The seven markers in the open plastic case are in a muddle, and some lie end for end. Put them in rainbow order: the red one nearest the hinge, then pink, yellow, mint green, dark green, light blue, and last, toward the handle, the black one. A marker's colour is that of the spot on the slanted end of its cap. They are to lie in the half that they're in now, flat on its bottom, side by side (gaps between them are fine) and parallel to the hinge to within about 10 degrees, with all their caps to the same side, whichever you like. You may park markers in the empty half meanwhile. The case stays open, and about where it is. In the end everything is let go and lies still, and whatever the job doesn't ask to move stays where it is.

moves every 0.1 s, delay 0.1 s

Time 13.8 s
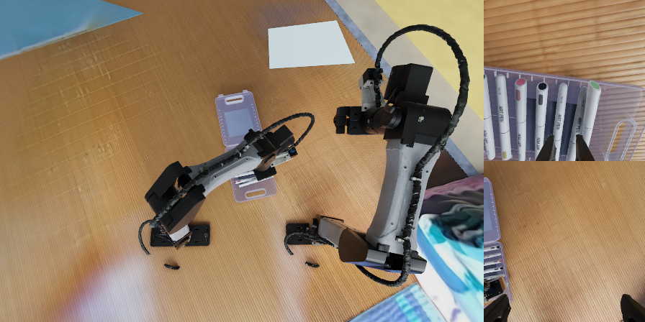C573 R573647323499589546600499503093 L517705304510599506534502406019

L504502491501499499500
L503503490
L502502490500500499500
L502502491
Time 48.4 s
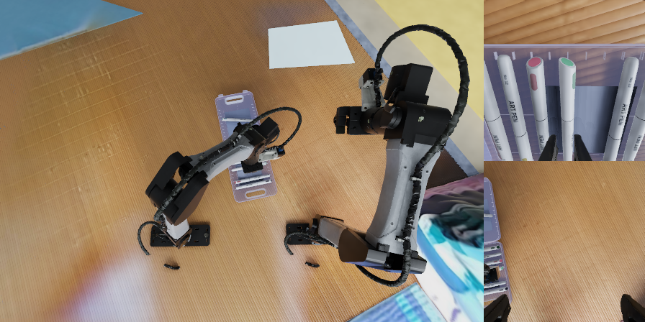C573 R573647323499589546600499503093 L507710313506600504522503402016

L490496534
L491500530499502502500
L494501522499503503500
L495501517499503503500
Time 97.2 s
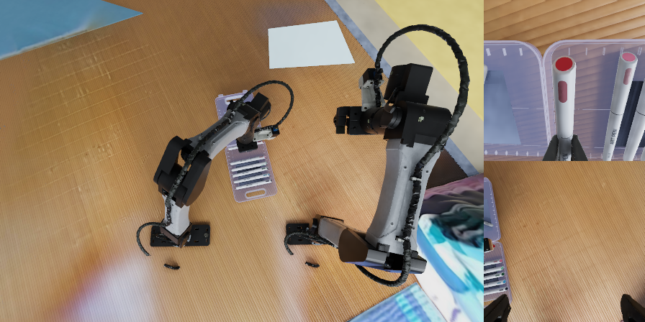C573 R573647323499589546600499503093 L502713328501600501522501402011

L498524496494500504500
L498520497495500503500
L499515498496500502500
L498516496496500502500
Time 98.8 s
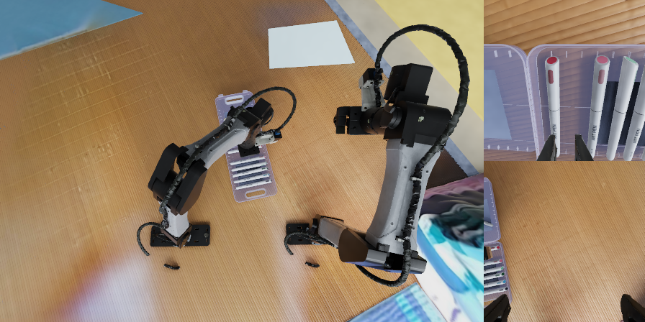C573 R573647323499589546600499503093 L505709322504600505522504403018

L503495489501499497500
L502495491501499497500
L502497490
L503499488
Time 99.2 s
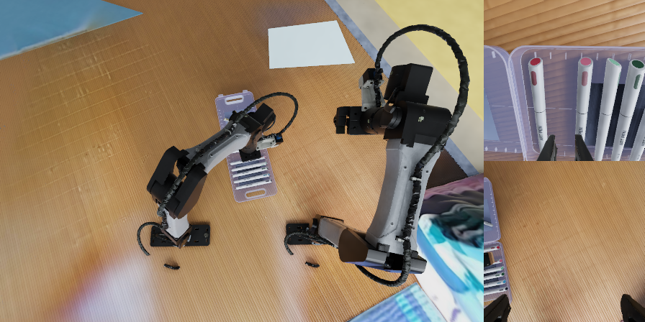C573 R573647323499589546600499503093 L505709320505600506523504403018

L503498489500500498500
L502499493500501499500
L500500497500502499500
L499499498
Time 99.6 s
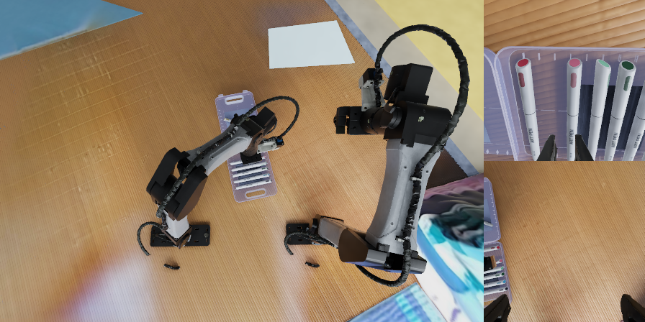C573 R573647323499589546600499503093 L506709318505600505523504403018

L499499498
L499499497
L500499497
L500499497
L500499497
L499499497
L499499497
L499499497
L500499497
L500499497
L500498498
L500497499
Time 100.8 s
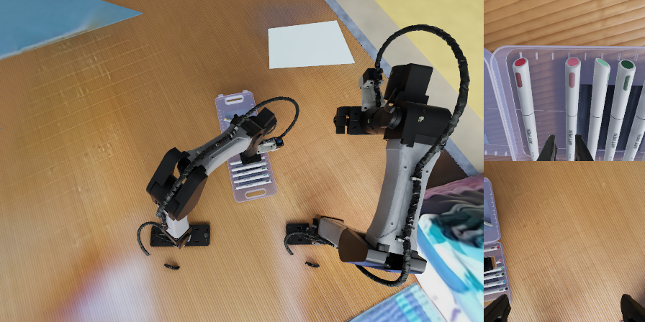C573 R573647323499589546600499503093 L506710318505600505523504403018

L500497499
L498508497497500502500
L497518495495500504500
L496526493493500506500
L494532492491500507500
L494530492492500507500
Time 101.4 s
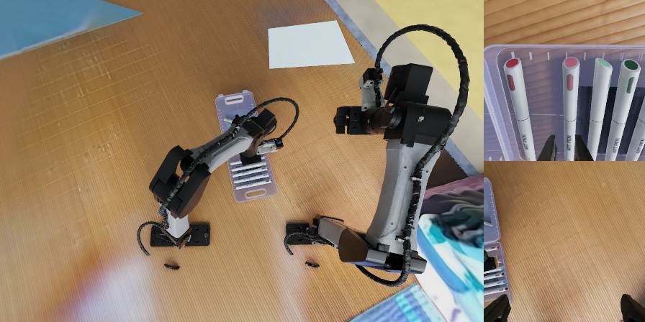C573 R573647323499589546600499503093 L505714317501600501523500403018

L494526493493500506500
L495520494494500504500
L495518494495500504500
L496517494495500504490
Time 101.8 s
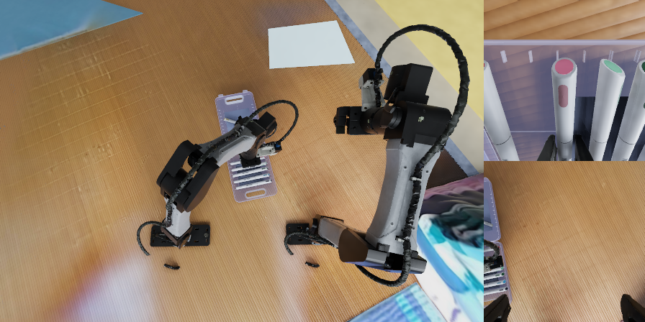C573 R573647323499589546600499503093 L504718316498600497523498403018

L497516494495501503490
L498510495496500502500
L499505496498500501500
L503484500503500496500
L506463505509500491500
L504458512510501491504
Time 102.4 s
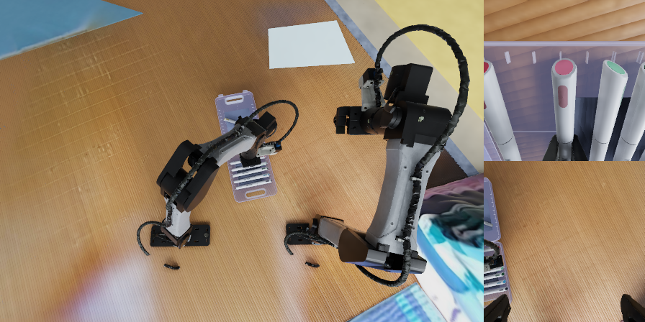C573 R573647323499589546600499503093 L505716317500600500523500403011

L501460518509502492500
L498483516503502497500
L496499513499502501500
L495507508497502502500
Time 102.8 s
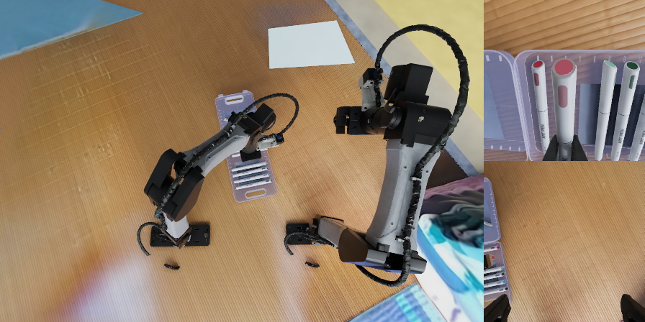C573 R573647323499589546600499503093 L506706322507599509522507403011

L496511505496502503500
L496512504496502503500
L497509505496501502500
L499504504498500501500
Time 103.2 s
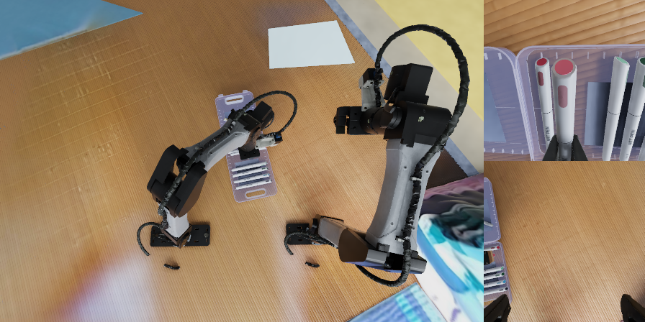C573 R573647323499589546600499503093 L505709323505600506520505402011

L501500502499499500500
hold
hold
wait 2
L499508500497499502500
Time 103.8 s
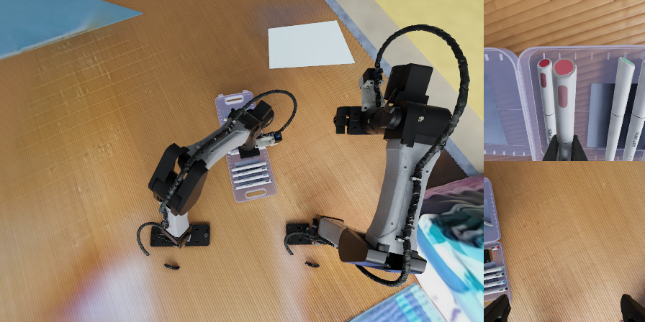C573 R573647323499589546600499503093 L505709323505600506520505402011

L496518499495498504500
L494527496493498505500
L493530494492499506500
L493526494493499505500
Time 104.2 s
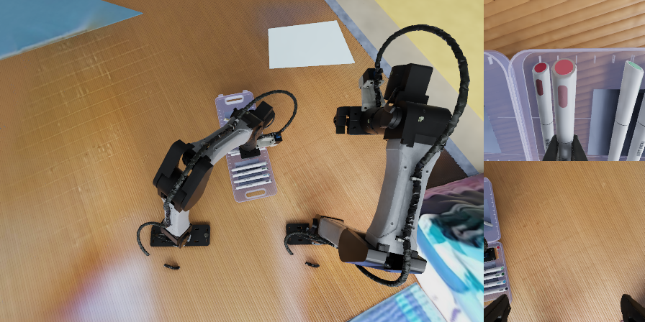C573 R573647323499589546600499503093 L505714323502600501521501402011

L493522495494499505500
L494518496495499504500
L494515496496499503500
L495511496497499502514
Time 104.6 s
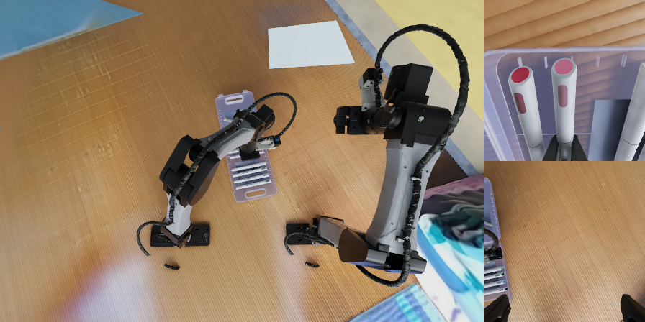C573 R573647323499589546600499503093 L504718322499600498521498402011

L496510497497499502506
L496506498498499501500
L496501502501499501500
L500480506506499497500
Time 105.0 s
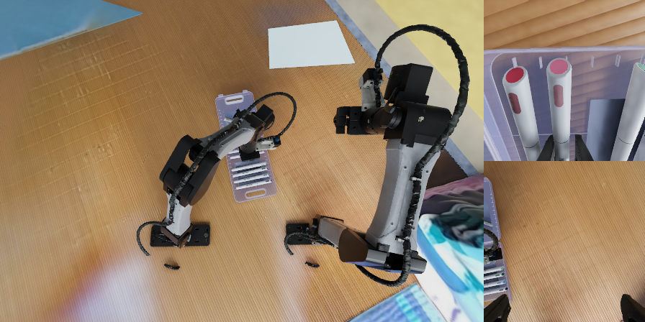C573 R573647323499589546600499503093 L504718321500600496521497402018

L503459510512499492500
L499461521511491493506
L493471530508483495506
L488490540502478499500
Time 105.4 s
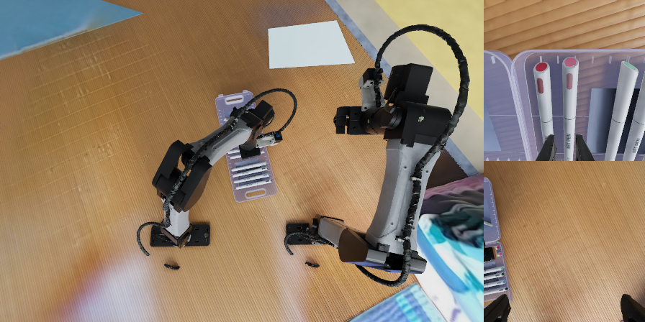C573 R573647323499589546600499503093 L505708326507600506526504404022

L483502542498477501500
L484509537496480503500
L484509534496481503500
L486506531496482502500
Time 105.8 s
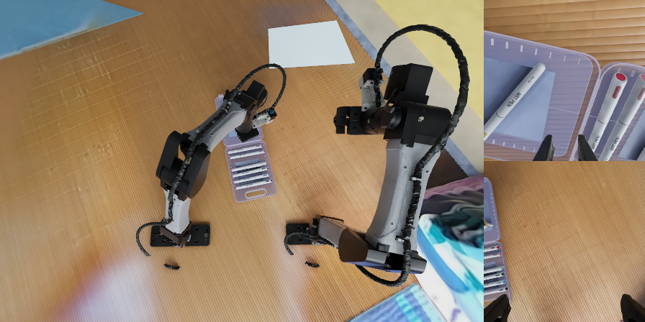C573 R573647323499589546600499503093 L502708341506600507546503411022

L486504528497484502500
L487505523497486502500
L490506511497491502500
L491508508496490503500
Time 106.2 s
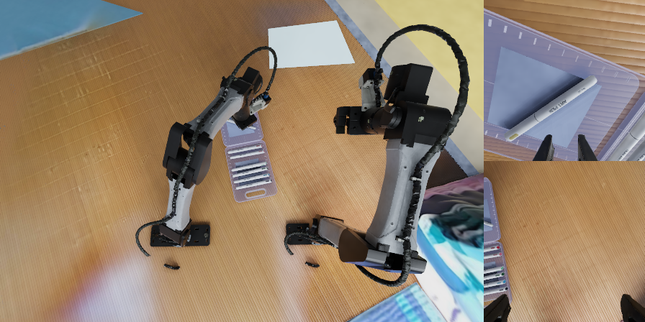C573 R573647323499589546600499503093 L500707350506600508559502419022

L492509507496490503500
L492509510497489502500
L490509509497489502500
L490508508497490502500
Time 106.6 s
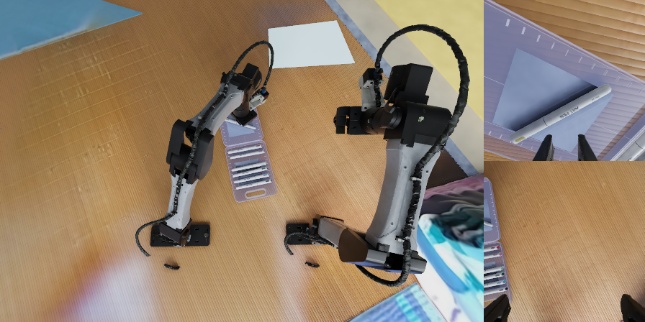C573 R573647323499589546600499503093 L499708353505600506565501424022

L492508508497491502500
L495505504498486501500
L497502500498481500500
L497502498498462499500
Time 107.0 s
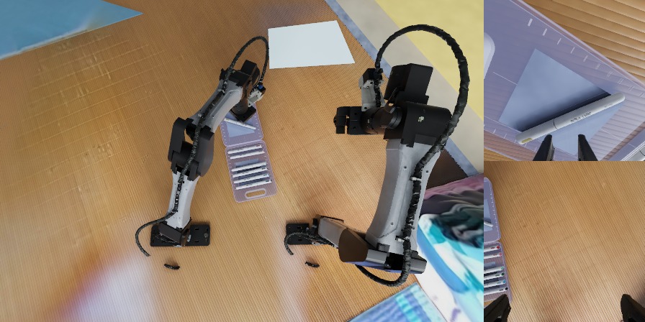C573 R573647323499589546600499503093 L499708355505600506574500432022

L497502499497445497500
L497502499497432496500
L497502499496425496500
L497502499496422495500
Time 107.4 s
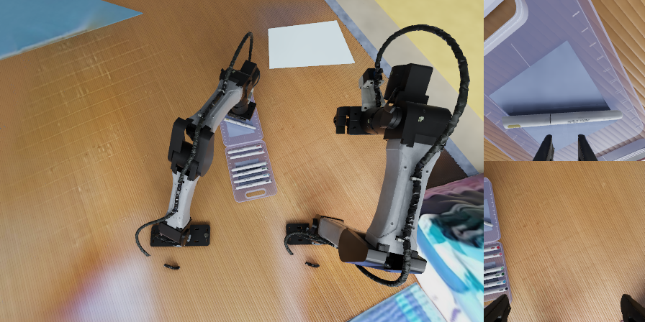C573 R573647323499589546600499503093 L499708355505600506598496481022

L498502499496421495500
L498502499496420495500
L497502500496420495500
L497502500496419495500
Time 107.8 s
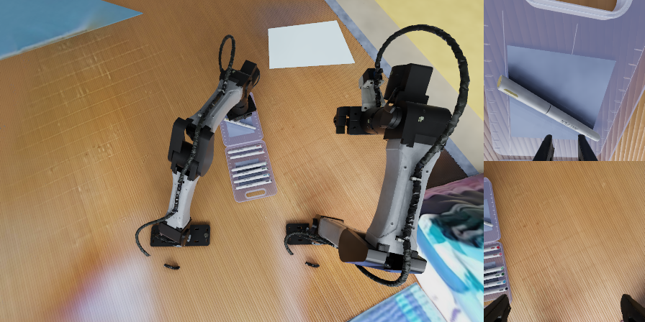C573 R573647323499589546600499503093 L500708356506600507584491554022

L497502500496419496500
L497502500498442498500
L496502500499465499500
L496502500499483501500
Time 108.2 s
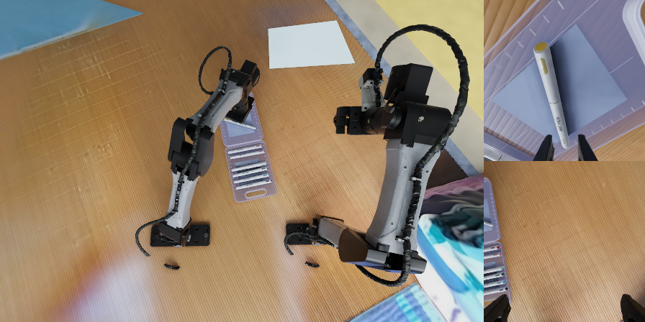C573 R573647323499589546600499503093 L500708357506600508537491592022

L496502500500492502500
L496502499500496502500
L496503499500498502500
L496502499
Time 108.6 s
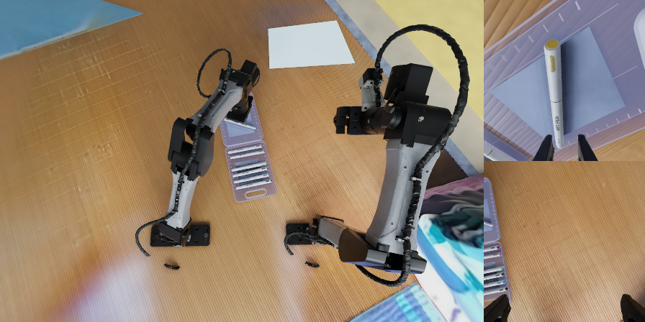C573 R573647323499589546600499503093 L500708357506600508531491595022

L496503499
L496502499
L496503499
L496503499
L496502499
L496502499
L496503499
L496502499
L493514497496498504500
L490526494493498505500
L490533493492498506500
L489537492491499507500
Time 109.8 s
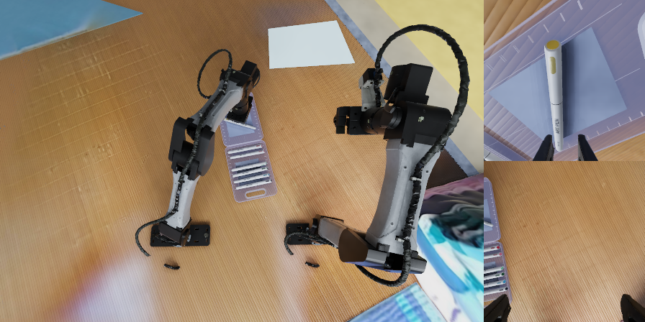C573 R573647323499589546600499503093 L500712356504600505531494595022

L489533492491499506500
L489529492492499506500
L490523493494499505500
L490519493495499505500
